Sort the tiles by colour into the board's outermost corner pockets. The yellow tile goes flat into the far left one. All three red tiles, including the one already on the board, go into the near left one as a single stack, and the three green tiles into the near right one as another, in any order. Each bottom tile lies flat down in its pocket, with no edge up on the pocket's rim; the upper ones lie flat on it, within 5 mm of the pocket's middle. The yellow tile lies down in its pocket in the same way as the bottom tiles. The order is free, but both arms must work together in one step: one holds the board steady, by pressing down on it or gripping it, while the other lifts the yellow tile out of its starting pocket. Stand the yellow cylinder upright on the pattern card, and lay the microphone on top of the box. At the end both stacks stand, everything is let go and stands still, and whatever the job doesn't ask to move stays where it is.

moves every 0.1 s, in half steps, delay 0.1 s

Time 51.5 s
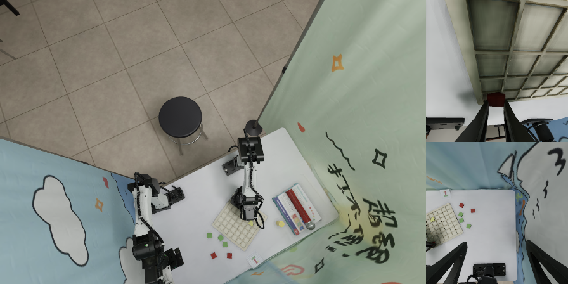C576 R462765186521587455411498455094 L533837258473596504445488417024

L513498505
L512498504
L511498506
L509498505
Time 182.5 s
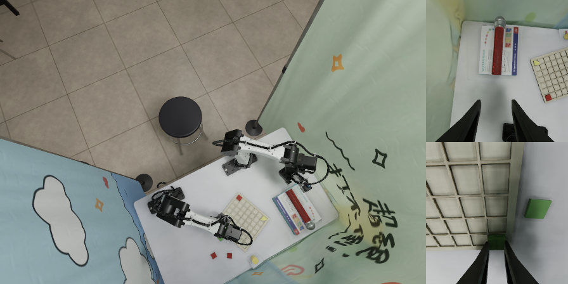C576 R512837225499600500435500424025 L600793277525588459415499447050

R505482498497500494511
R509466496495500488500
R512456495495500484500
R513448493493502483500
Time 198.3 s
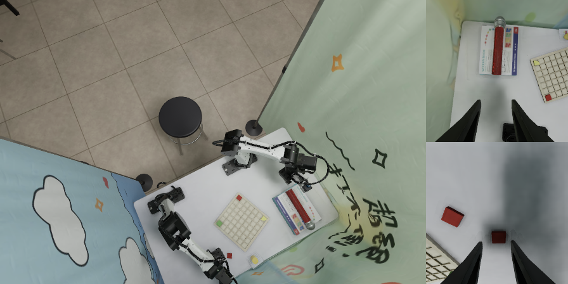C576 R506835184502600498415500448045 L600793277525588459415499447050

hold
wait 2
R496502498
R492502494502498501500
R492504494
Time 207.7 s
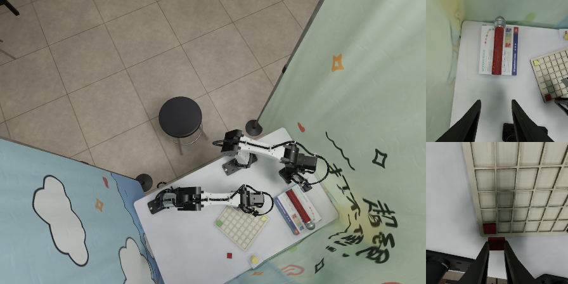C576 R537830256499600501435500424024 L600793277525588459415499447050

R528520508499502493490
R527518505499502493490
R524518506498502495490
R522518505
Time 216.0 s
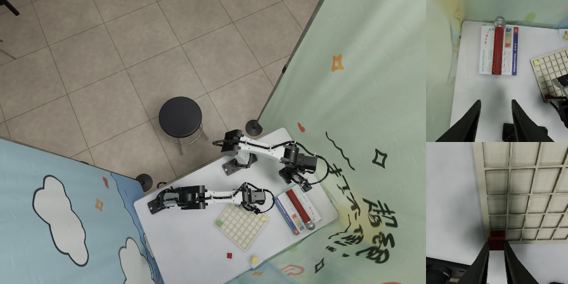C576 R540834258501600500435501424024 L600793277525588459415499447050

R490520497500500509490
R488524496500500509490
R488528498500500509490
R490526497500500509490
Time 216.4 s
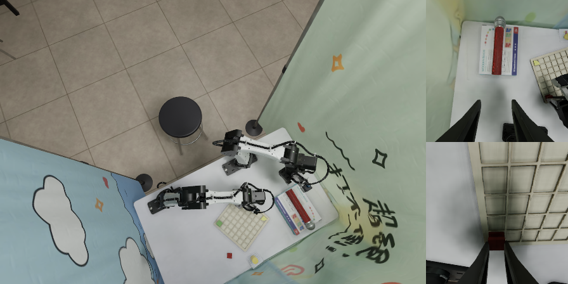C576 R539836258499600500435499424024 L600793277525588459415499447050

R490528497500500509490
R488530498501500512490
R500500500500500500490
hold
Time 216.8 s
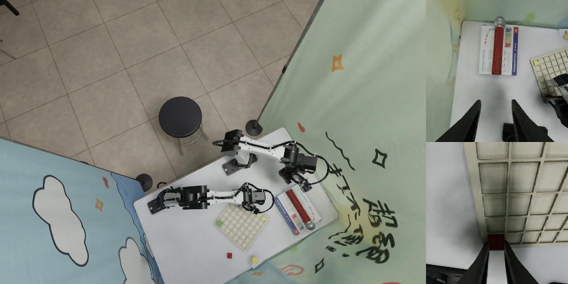C576 R539837258497600500435498424024 L600793277525588459415499447050

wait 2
R500498500500500500514
R500496500500500500514
R504478500501500494511
R509460500499500488500
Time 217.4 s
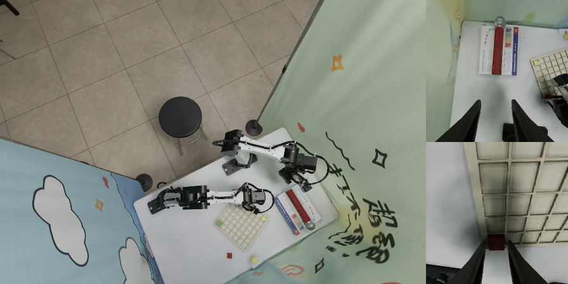C576 R539837258497600500435498424036 L600793277525588459415499447050

R512448499501500485500
R513434500501500480500
R507426474500500482500
R499428447500500487500
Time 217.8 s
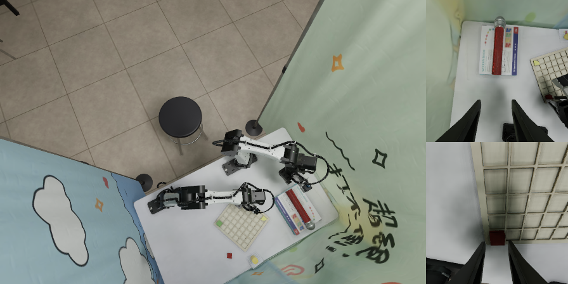C576 R540833258501600500435501424036 L600793277525588459415499447050

R494446452500500491500
R491458441500490496500
R488464437500478496500
R486462425500472496500
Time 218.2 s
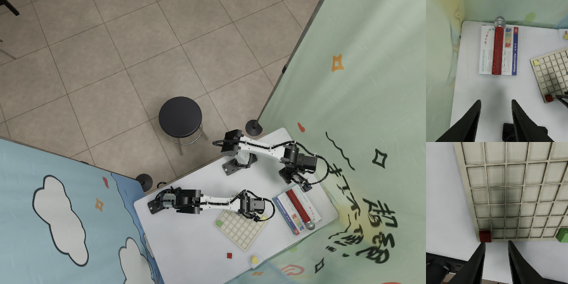C576 R539829249502600500435501424036 L600793277525588459415499447050

R491462443501478494500
R493464444501474494509
R494466443501470494509
R495466429502466492506
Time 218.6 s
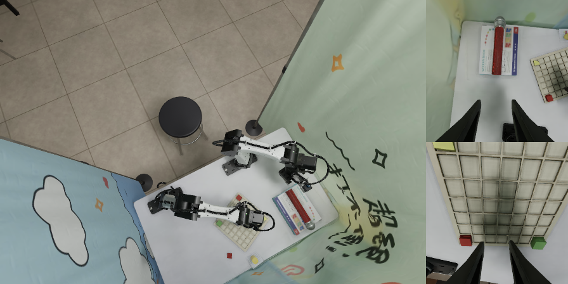C576 R536828237500600500442500418042 L600793277525588459415499447050

R500466441500474491500
R498472440500474491500
R498476440501470494500
R497478428501466494500
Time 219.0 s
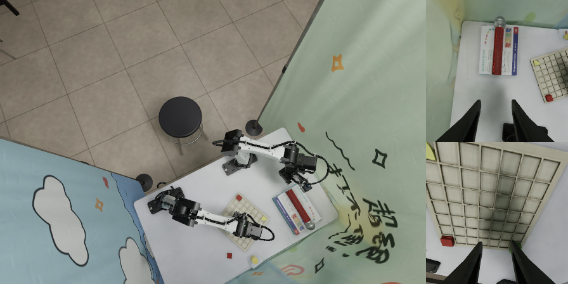C576 R533827226500600500452500413045 L600793277525588459415499447050

R500480441501474494500
R498494440500472496500
R493504440503470499500
R494508426503466499500
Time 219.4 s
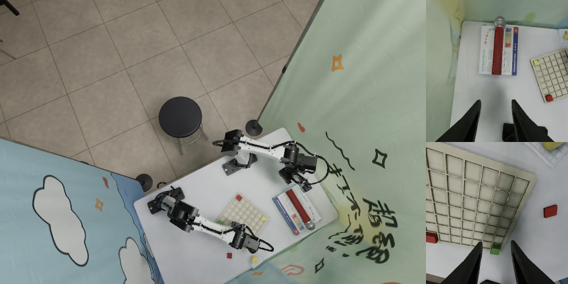C576 R531825215502600499462499408045 L600793277525588459415499447050

R498506440501474498500
R496508439501472498500
R498510440501470498500
R498514427501466498500
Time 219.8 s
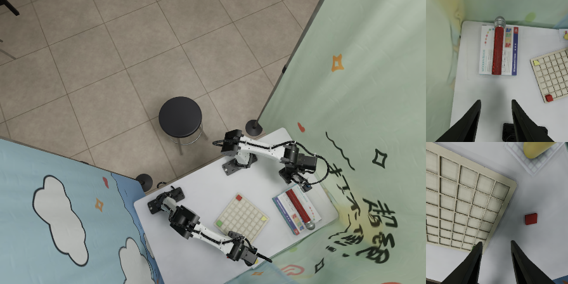C576 R529826203501600499472499404045 L600793277525588459415499447050

R498512440501474498500
R495514445500474500500
R498514453500472500500
R500516453500474500500
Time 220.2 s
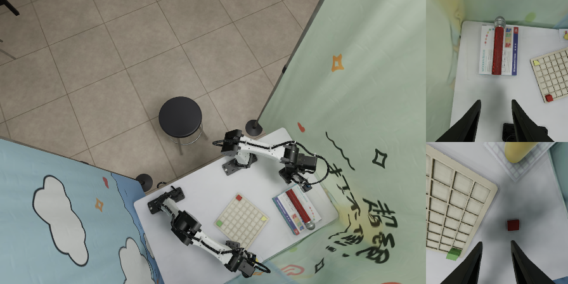C576 R527828193501600498484499401045 L600793277525588459415499447050

R500516457500476500500
R498512465501482498500
R501514476501486498500
R507514483499490497500
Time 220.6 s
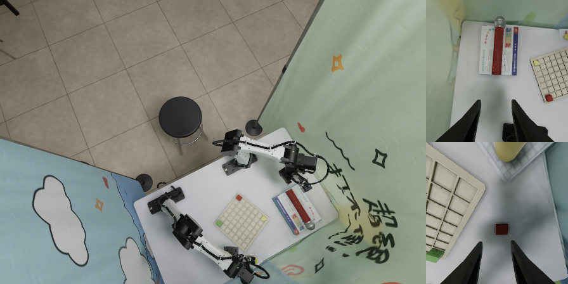C576 R525831187500600498493498400045 L600793277525588459415499447050

R509518487500494496500
R510520485
R511522483
R512526481
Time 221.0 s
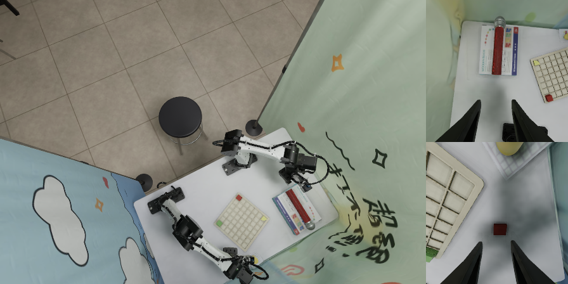C576 R524832186499600499496499400045 L600793277525588459415499447050

R514526482
R514522487
R515516490
R515514492
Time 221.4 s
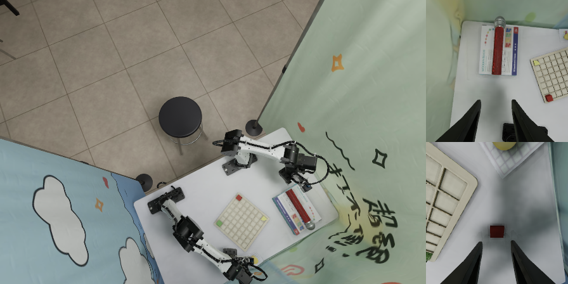C576 R524834185499600499496499400045 L600793277525588459415499447050

R515514492
R514514491
R514514494
R514514494
R514514491
R513514493
R513514493
R513514493
R513514493
R513514493
R512512495
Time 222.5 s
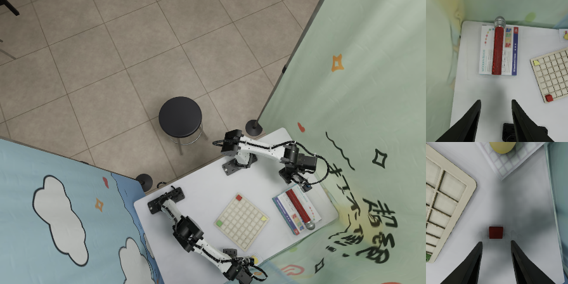C576 R525834184500600498497498400045 L600793277525588459415499447050

R511512497
R508512498
R508510498
R508508498
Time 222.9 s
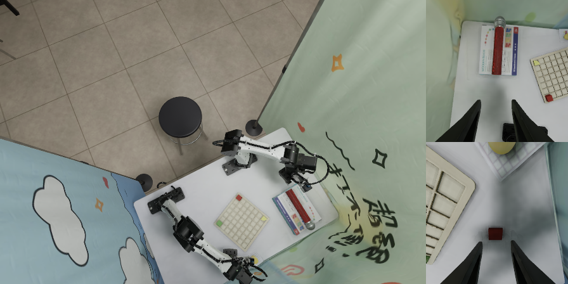C576 R525834184500600498497498400045 L600793277525588459415499447050

R508510498
R508510498
R508510498
R508510498
R508508498
R507508499
R504508500
R504506502
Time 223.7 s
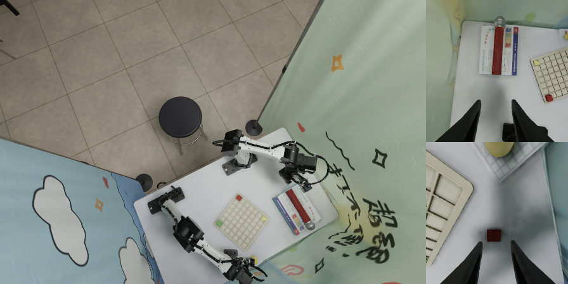C576 R525835183501600497497497400045 L600793277525588459415499447050

R504506502
R504506502
R504504502
R503506504502504501500
R502508505502510501500
R501512507503510504500
R501516507503508504500
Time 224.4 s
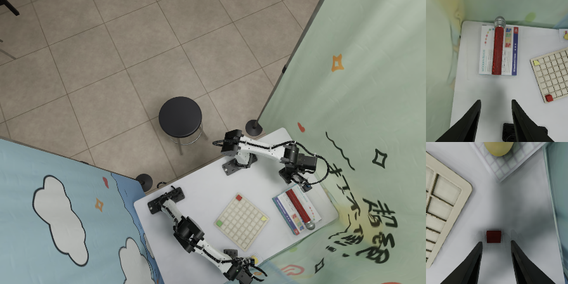C576 R525835183501600498496498400045 L600793277525588459415499447050

R500520509504506505500
R500520509504506505500
R500518509504506505500
R502516510504504502500
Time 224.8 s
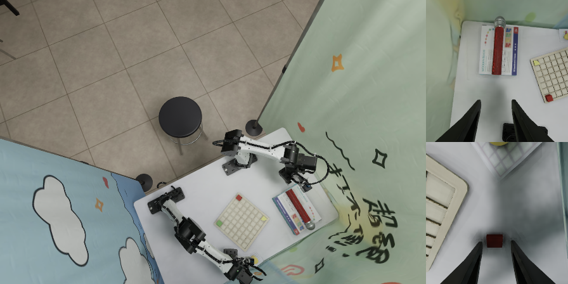C576 R525838184499600499495499400045 L600793277525588459415499447050

R502516510503504504500
R500500500500500500500
hold
R500498500
R499498502
R499498502
R499498502500500500470
R499498502500500500470
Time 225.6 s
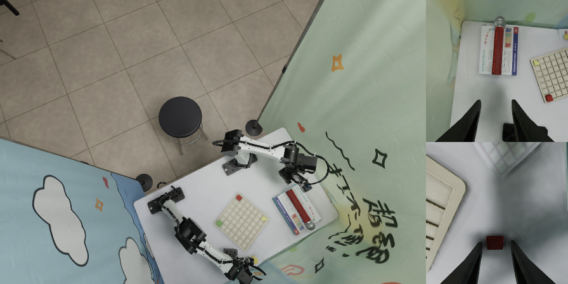C576 R525839184498600500494499400039 L600793277525588459415499447050

R501498503500500500483
R501498503500500500493
R501498503500500500493
R501498503500500500493
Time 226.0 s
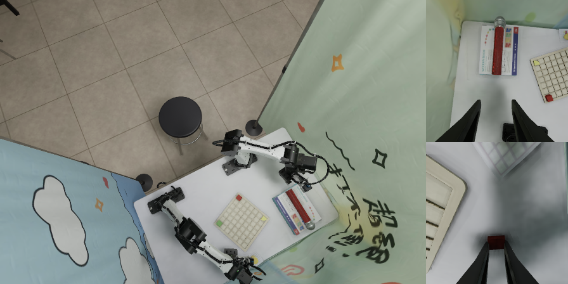C576 R525839184498600500494499400024 L600793277525588459415499447050

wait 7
R503478499497500496490
R506460494493500492490
R508444493492500489490
R511430492489500487490
R514420516489500487490
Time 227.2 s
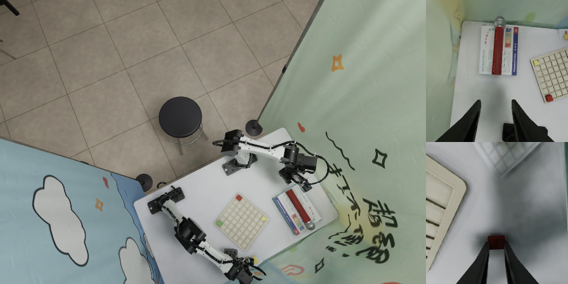C576 R525838184499600499494499400024 L600793277525588459415499447050

R516416542490500488490
R516428567495510493490
R520440585497520496490
R517454588501528498490
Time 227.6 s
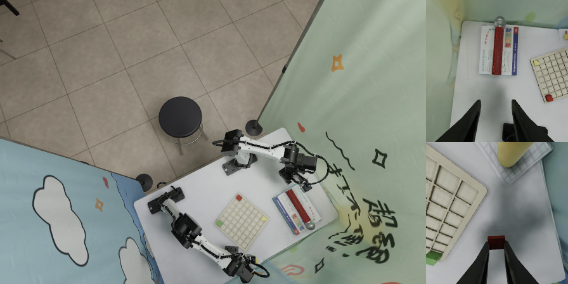C576 R527830189503600496494496400024 L600793277525588459415499447050

R507462590502534501490
R503462588502538501490
R503460588500538500490
R507462590501540498490
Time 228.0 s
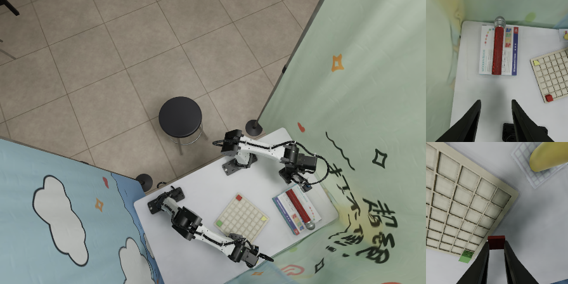C576 R531828204502600497482497402024 L600793277525588459415499447050

R506466591501540498490
R505468589501540498490
R505472589501540498490
R505472589501540498490
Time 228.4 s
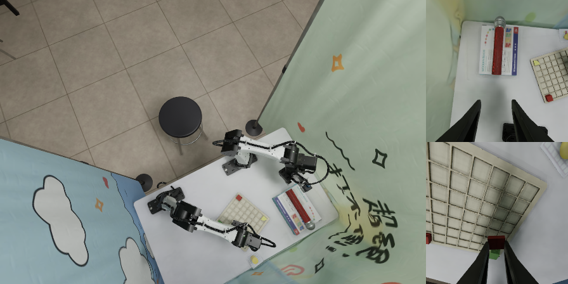C576 R533827218501600498468498405023 L600793277525588459415499447050

R505474589501540498490
R505476589502542496490
R505478589504542497490
R506480587504542497490
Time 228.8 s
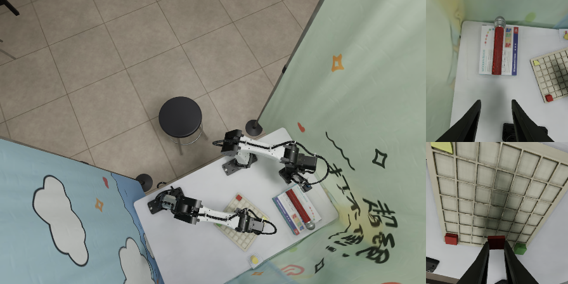C576 R535827232499600499454498411023 L600793277525588459415499447050

R510484587503542495490
R510488584505542496490
R509492577505540496490
R509490552506532494490
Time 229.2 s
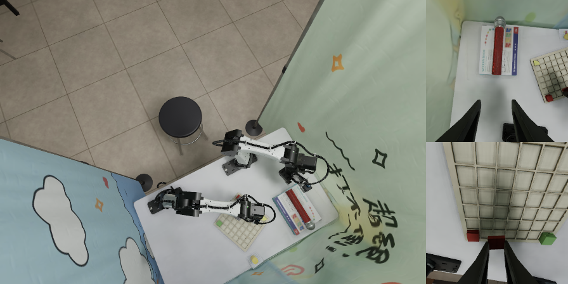C576 R536828246498600499441498419023 L600793277525588459415499447050

R510496541506522494490
R511502535504514493490
R513506536504510493490
R513506539503506495490
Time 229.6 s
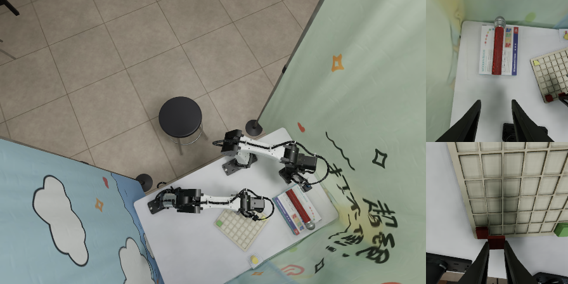C576 R537829251499600499434498425023 L600793277525588459415499447050

R513504532503504495490
R515508524503504495490
R515512519503504495490
R514518516
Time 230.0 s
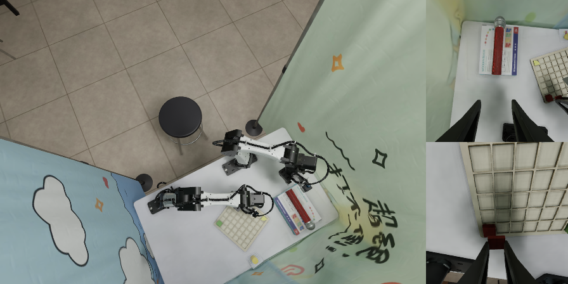C576 R538829255500600499433500426023 L600793277525588459415499447050

R514520516503500499490
R512520515
R510514515
R511506513
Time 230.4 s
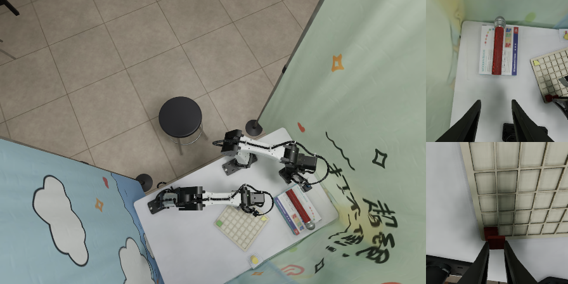C576 R538832256500600499433499426023 L600793277525588459415499447050

R512502511
R510502510
R510502510
R510502510
R510502510
R510502510
R510502510
R509500509
R507498508
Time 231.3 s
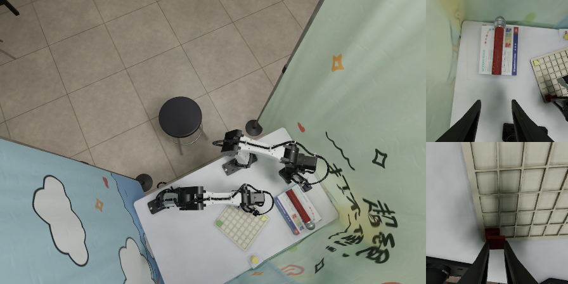C576 R539833256500600500433500425023 L600793277525588459415499447050

R507496504
R507496504
R505496503
R505496503
R506496501
R505496503
R505496503
R505496503
R505496503
R506496501
R506496501
R506496501
R506496501
R506496501
R504496500
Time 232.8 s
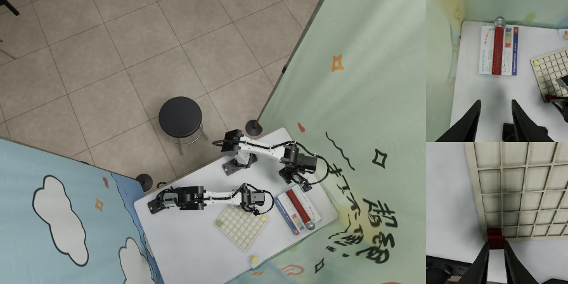C576 R539833257500600500433500426024 L600793277525588459415499447050

hold
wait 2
R502502505
R502502510
R502504508
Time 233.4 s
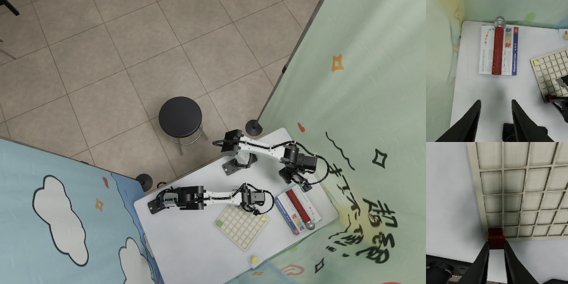C576 R539833258501600500433501426024 L600793277525588459415499447050

R502506505
R500512500501502503490
R498516499
R496518498499500506490
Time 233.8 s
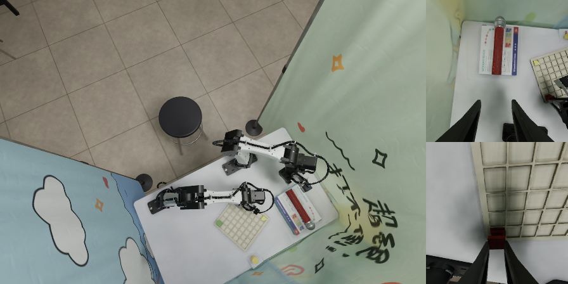C576 R540834259500600501433501426024 L600793277525588459415499447050

R495518497
R495518497499500506490
R492516498499500506490
R500500500500500500490
